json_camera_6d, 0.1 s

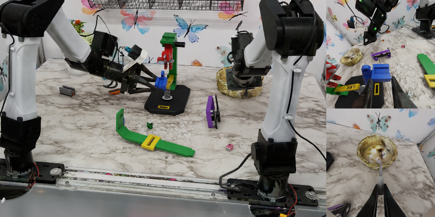R 255 -83 1227, 20 12 97, 98 -11 -18, 12. L -27 -77 1157, 96 28 3, -19 73 -65, 34. Camera 617, 0 -88 -48
{"right": {"position": [0.255, -0.083, 1.227], "rotation": [-0.084, -0.987, 0.140, 0.977, -0.109, -0.185], "gripper": 0.012}, "left": {"position": [-0.027, -0.077, 1.157], "rotation": [0.204, -0.621, -0.757, -0.192, 0.732, -0.653], "gripper": 0.034}}

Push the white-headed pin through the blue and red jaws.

{"right": {"position": [0.225, -0.096, 1.225], "rotation": [-0.305, -0.951, 0.057, 0.951, -0.307, -0.040], "gripper": 0.000}, "left": {"position": [-0.026, -0.091, 1.173], "rotation": [0.177, -0.553, -0.814, -0.173, 0.797, -0.579], "gripper": 0.024}}
